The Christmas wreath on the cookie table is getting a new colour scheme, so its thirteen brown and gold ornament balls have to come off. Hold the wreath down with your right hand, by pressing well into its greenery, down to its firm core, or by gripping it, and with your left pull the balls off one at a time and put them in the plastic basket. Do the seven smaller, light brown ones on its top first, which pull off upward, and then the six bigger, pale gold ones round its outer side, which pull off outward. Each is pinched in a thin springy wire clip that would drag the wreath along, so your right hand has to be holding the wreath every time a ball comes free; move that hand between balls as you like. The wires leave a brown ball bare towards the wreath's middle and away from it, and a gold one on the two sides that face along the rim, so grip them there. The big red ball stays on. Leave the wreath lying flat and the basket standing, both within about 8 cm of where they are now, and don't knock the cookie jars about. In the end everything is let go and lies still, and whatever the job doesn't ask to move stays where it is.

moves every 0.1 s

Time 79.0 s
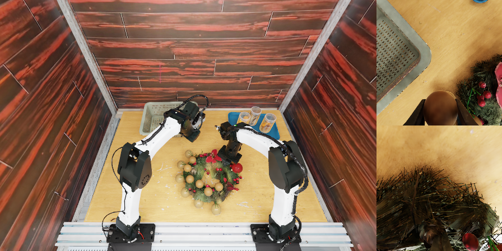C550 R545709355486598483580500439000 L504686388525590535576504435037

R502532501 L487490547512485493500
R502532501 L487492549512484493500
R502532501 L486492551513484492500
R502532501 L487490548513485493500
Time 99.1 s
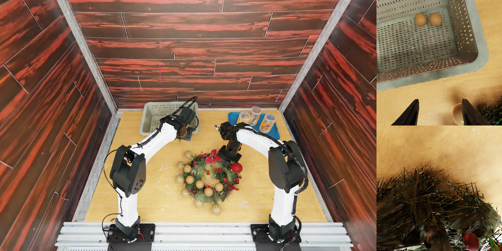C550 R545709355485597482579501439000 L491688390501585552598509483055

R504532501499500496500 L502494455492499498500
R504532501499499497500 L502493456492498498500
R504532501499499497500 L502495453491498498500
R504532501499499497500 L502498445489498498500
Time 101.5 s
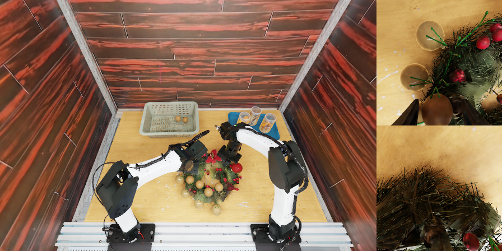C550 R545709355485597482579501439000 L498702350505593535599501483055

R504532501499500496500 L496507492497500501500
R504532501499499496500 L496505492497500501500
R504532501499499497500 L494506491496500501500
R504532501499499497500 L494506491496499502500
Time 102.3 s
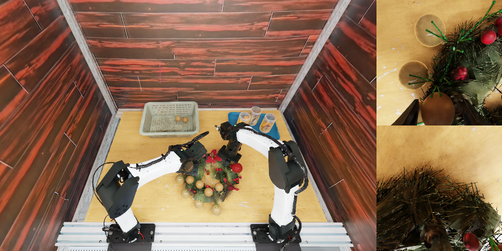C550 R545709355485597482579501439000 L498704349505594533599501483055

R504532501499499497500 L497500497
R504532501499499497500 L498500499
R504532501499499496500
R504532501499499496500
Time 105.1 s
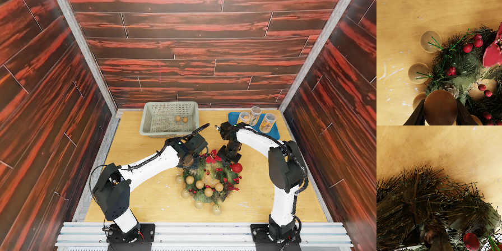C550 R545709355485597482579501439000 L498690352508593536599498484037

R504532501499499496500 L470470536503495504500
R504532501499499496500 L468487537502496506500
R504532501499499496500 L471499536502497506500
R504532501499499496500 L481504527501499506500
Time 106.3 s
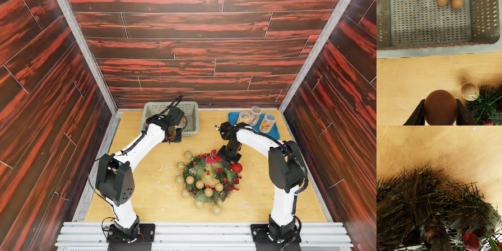C550 R545709355485597482579501439000 L477682383499589545600502498037

R504532501499499496500 L484505540505497503500
R504532501499499496500 L484504541506497503500
R504532501499499496500 L480504548507495503500
R504532501499499496500 L483506540505496503500
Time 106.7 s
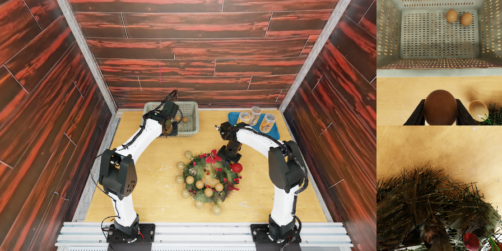C550 R545709355485597482579501439000 L472682393497587550600502502037

R504532501499499496500 L483506540505496503500
R504532501499499496500 L482506542505496503500
R504532501499499496500 L478505548506495503500
R505532501499499496500 L481507540505496503500
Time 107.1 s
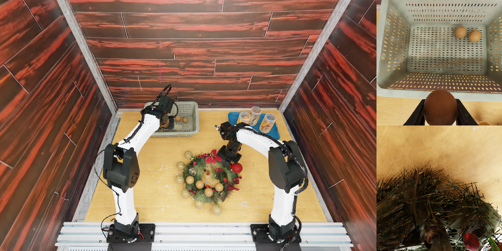C550 R545709355485597482579501439000 L466682404494584553600503507037

R504532501499499496500 L481508540505496503500
R504532501499499496500 L481509541505496503500
R504532501499499496500 L478508549506496502500
R504532501499499496500 L481509540505496502500
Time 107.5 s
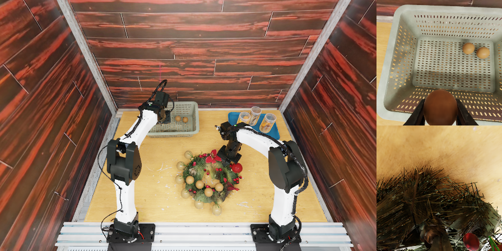C550 R545709355485597482579501439000 L460682414491582557599503511037

R504532501499499496500 L481515539504496503500
R504532501499499496500 L483518540504497503500
R504532501499499496500 L481521546505496502500
R504532501499499496500 L482521538504496502500
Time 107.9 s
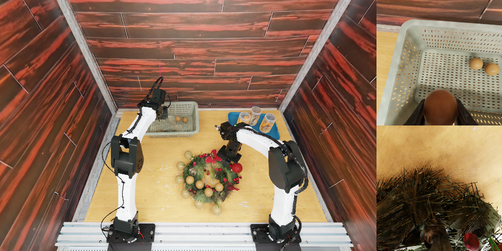C550 R545709355485597482579501439000 L456685425489579560599503514037

R505532501499499496500 L483527534503496502500
R504532501499499496500 L487531534504497502500
R504532501499499496500 L487537539505496502500
R505532501499499496500 L488533532504497502500
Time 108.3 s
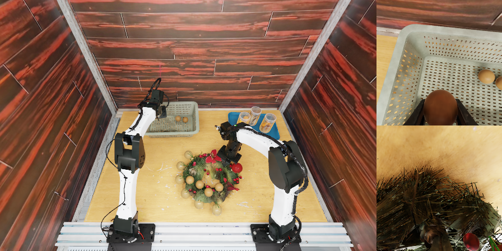C550 R545709355485597482579501439000 L452692433487578561599503517037

R505532501499499496500 L488537530503497502500
R504532501499499496500 L490537529504497502500
R504532501499499496500 L491538531504497502500
R504532501499499496500 L492536525503498502500
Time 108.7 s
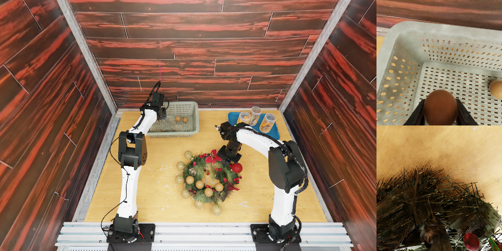C550 R545709355485597482579501439000 L451702439486577562598503518037

R504532501499499496500 L492534521502498502500
R504532501499499496500 L492528519502498502500
R505532501499499496500 L492525520503498502500
R505532501499499496500 L492525518502499502500
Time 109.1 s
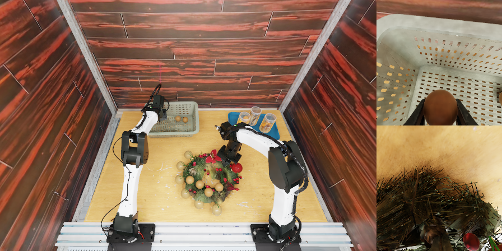C550 R545709355485597482579501439000 L450707442486576563598503519037

R504532501499499496500 L492524514
R505532501499499496500 L492523512
R504532501499499496500 L493522512
R504532501499499496500 L494521512
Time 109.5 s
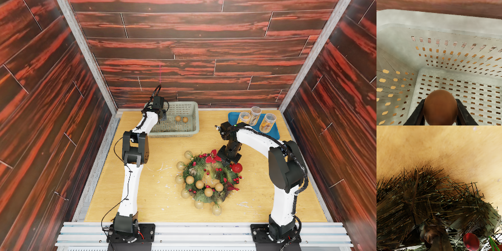C550 R545709355485597482579501439000 L449710444485576563598503519037

R505532501499499496500 L494522512
R504532501499499496500 L494524511
R504532501499499496500 L494522509
R504532501499499496500 L494519508
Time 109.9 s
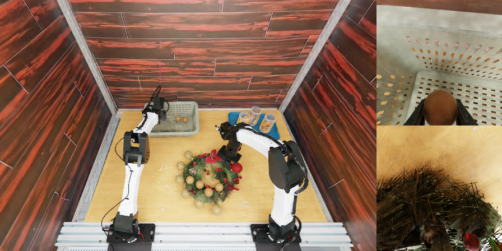C550 R545709355485597482579501439000 L449712446485576563598504519037

R504532501499499496500 L494516507
R505532501499499496500 L495515507
R505532501499499496500 L495516506
R505532501499499496500 L495516506
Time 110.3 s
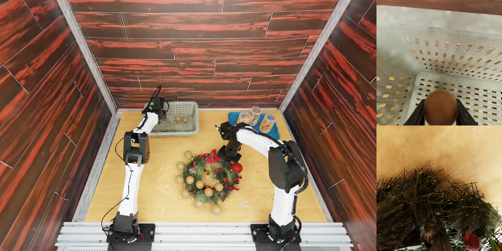C550 R545709355485597482579501439000 L449713446485576564598504519037

R504532501499499496500 L496515505
R504532501499499496500 L496510503
R505532501499499496500 L498502502
R504532501499499496500 L499496501
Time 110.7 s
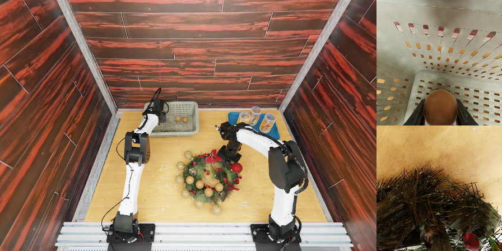C550 R545709355485597482579501439000 L448717447484576563598505519037

R504532501499499496500 L500495501
R505532501499499496500 L500496500
R505532501499499496500 L500497500
R504532501499499496500 L501497500
R504532501499499496500 L501497500
R504532501499499496500 L501497499
R505532501499499496500 L501498499
R505532501499499496500 L500498499
R505532501499499496500
R505532501499499496500
R504532501499499496500
R504532501499499496500
R505532501499499496500
R505532501499499496500
R505532501499499496500
R504532501499499496500
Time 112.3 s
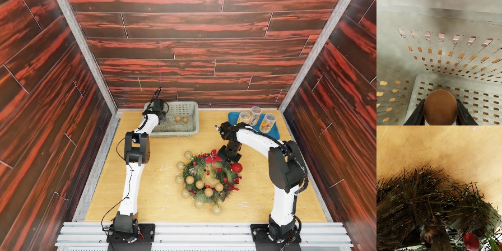C550 R545709355485597482579501439000 L448717447484576563598505520037

R505532501499499496500 L501499499500500500514
R504532501499499496500 L501499499500500500510
R505532501499499496500 L501499500500500500506
R505532501499499496500 L501499500
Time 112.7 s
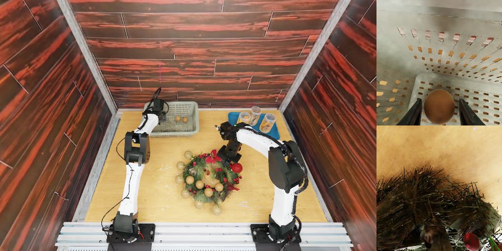C550 R545709355485597482579501439000 L448717447484576563598505520048

R505532501499499496500 L500498500
R504532501499499496500 L500498500
R504532501499499496500 L500498500
R505532501499499496500 L502489496
R505532501499499496500 L503480492
R505532501499499496500 L504466485
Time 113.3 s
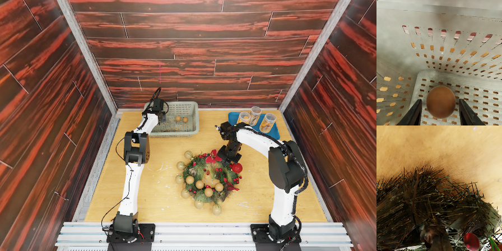C550 R545709355485597482579501439000 L447715446484576562598505520048

R505532501499499496500 L504454482
R505532501499499496500 L507444474499498499508
R505532501499499496500 L511441468497496497508
R504532501499499496500 L517451455494494496505
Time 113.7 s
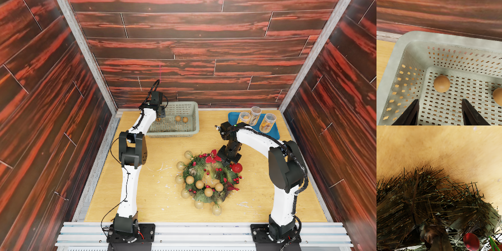C550 R545709355485597482579501439000 L449696439484576563598504521055

R504532501499499496500 L521462446491493496500
R505532501499499496500 L522479444490493496500
R505532501499499496500 L520494447490493497500
R505532501499499496500 L517505450489492497500
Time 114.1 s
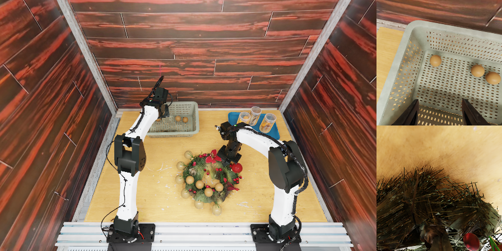C550 R545709355485597482579501439000 L457684424484580558597501525055

R505532501499499496500 L509509465491493498500
R505532501499499496500 L510508466493493498500
R505532501499499496500 L512506463493493498500
R505532501499499496500 L516505456493492497500
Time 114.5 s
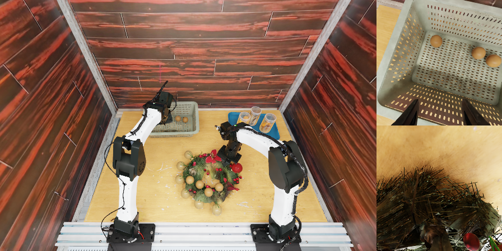C550 R545709355485597482579501439000 L461686413483584551596502529055

R505532501499499496500 L514501467495494497500
R505532501499499496500 L514502466495493497500
R505532501499499496500 L513505464494492498500
R505532501499499496500 L514508457492491498500
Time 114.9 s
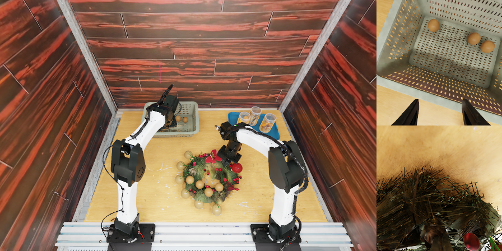C550 R545709355485597482579501439000 L467685402484587547594499533055

R505532501499499496500 L510506466493493499500
R505532501499499496500 L512505465493493498500
R505532501499499496500 L511505462493492498500
R505532501499499496500 L513507455491491498500
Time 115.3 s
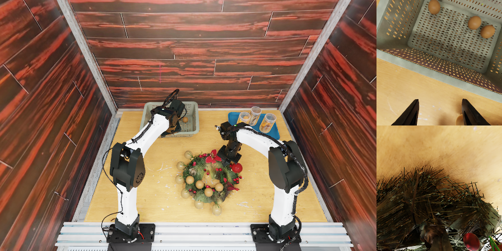C550 R545709355485597482579501439000 L473685392484589542593499538055

R505532501499499496500 L510506464493493499500
R505532501499499496500 L512506463493493498500
R505532501499499496500 L511507461492492498500
R505532501499499496500 L514508454491492498500
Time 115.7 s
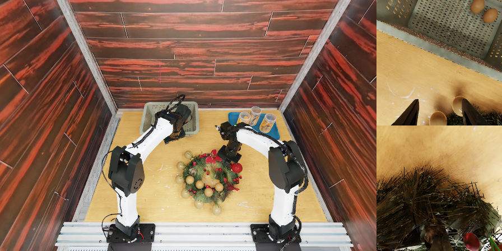C550 R545709355485597482579501439000 L478684382485591538591498542055

R505532501499499496500 L510507463492493499500
R505532501499499496500 L512507461491493498500
R505532501499499496500 L512507459491492498500
R505532501499499496500 L514508453490492498500
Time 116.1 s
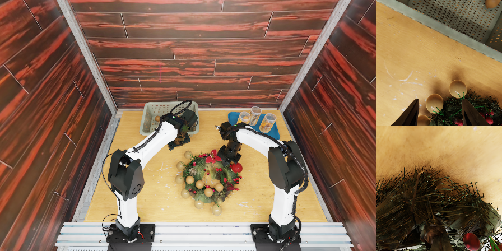C550 R545709355485597482579501439000 L484684372486593534589497546055

R505532501499499496500 L510507461491494499500
R505532501499499496500 L511507460491493499500
R505532501499499496500 L511508458490492499500
R505532501499499496500 L513509452489492499500
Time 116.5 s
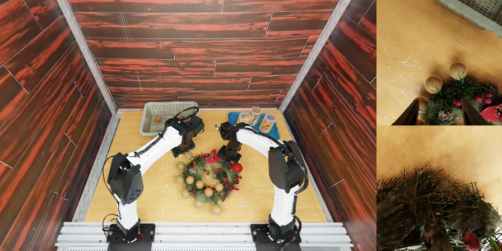C550 R545709355485597482579501439000 L489684362487595529587496550055

R505532501499499496500 L510508460491494499500
R505532501499499496500 L509508459491493499500
R505532501499499496500 L509508458491493500500
R505532501499499496500 L511509453490492500500
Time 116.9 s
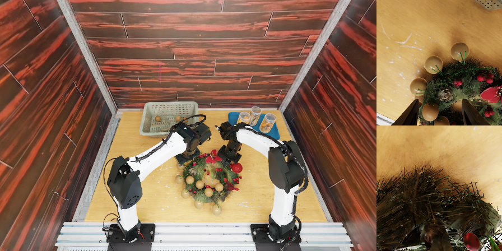C550 R545709355485597482579501439000 L495684351490596525585496552055

R505532501499499496500 L508509461491494501500
R505532501499499496500 L506518463491493501500
R505532501499499496500 L505526463491493501500
R505532501499499496500 L506531463491493501500
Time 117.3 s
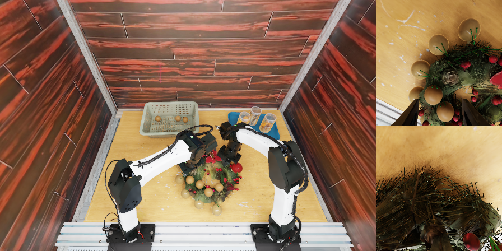C550 R545709355485597482579501439000 L499689341489598519583498556055

R505532501499499496500 L507524471493495500500
R505532501499499496500 L505523483496495499500
R505532501499499496500 L501524491497495500500
R505532501499499496500 L498526494497496501500
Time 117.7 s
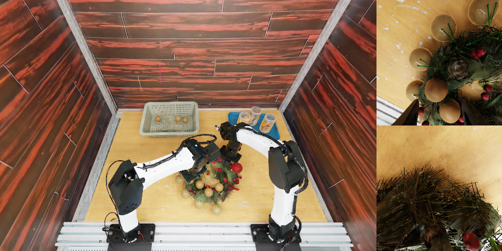C550 R545709355485597482579501439000 L501695336490598516582499557055

R505532501499499496500 L498524495497497501500
R505532501499499496500 L499522495497498501500
R505532501499499496500 L498520495497498501500
R505532501499499496500 L498518495497499502500
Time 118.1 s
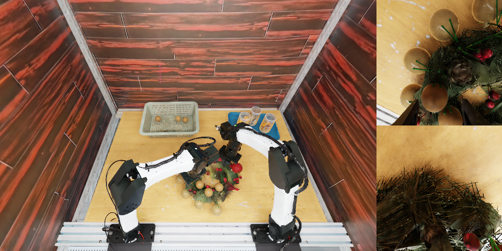C550 R545709355485597482579501439000 L501699336491598517581497558055

R505532501499499496500 L497518495496499502500
R505532501499499496500 L497518494496499503500
R505532501499499496500 L496519493496499503500
R505532501499499496500 L496517493496499503500
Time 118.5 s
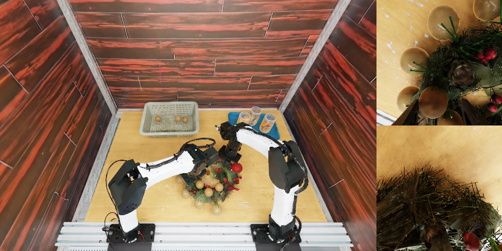C550 R545709355485597482579501439000 L501701336492598517581496558055

R505532501499499496500 L496515494496498503500
R505532501499499496500 L496512494496498503500
R505532501499499496500 L496512494496499503500
R505532501499499496500 L496512494496499503500
R505532501499499496500 L496512494496499503500
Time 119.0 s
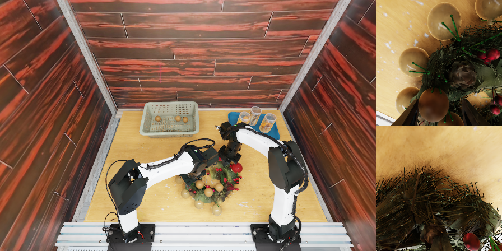C550 R545709355485597482579501439000 L501702336492598517581496559055

R505532501499499496500 L496510495496499503500
R505532501499499496500 L496509496496499504500
R505532501499499496500 L496507496497499503500
R505532501499499496500 L497504497498500503500
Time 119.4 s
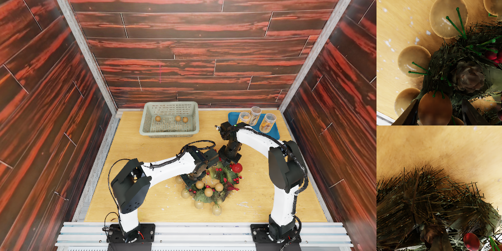C550 R545709355485597482579501439000 L501705335490598514580499559056

R505532501499499496500 L497500498
R505532501499499496500 L497499499
R505532501499499496500 L498499499
R505532501499499496500
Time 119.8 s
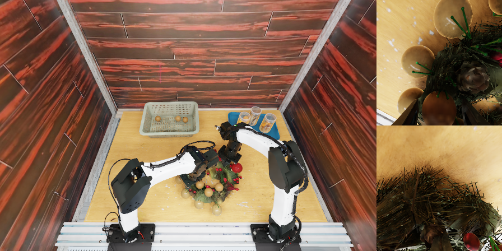C550 R545709355485597482579501439000 L500705334489598513580501559056

R505532501499499496500
R505532501499499496500
R505532501499499496500 L501499502
R505532501499499496500 L501499502
R505532501499499496500 L501499502
R505532501499499496500 L501499501
R505532501499499496500 L501499501
R505532501499499496500 L501499502
R505532501499499496500 L501499502
R505532501499499496500 L501499501
R505532501499499496500
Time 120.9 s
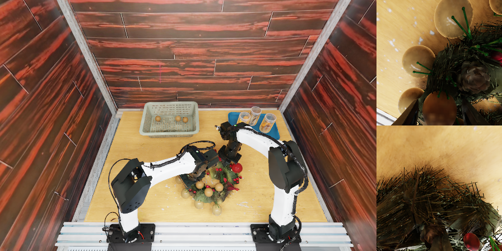C550 R545709355485597482579501439000 L500705334489598513580501559056

R505532501499499496500
R505532501499499496500
R505532501499499496500 L500500501500500499495
R505532501499499496500 L500499501500500499495
R505532501499499496500 L501499501500500499490
R505532501499499496500 L501499500500500499490
